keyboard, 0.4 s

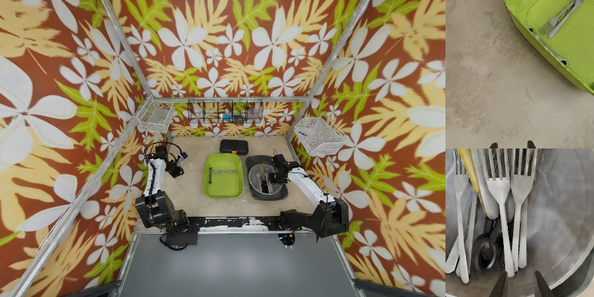R 331 783 347, 1 99 13, 100 -1 0, 25. L -274 723 393, 27 93 25, 72 -2 -69, 29. Camera 893, 0 78 63, 100 0 0

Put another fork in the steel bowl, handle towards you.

R> d52 r62 s29 i11 q3 x1 L> d85 f17 w40 e14 x1
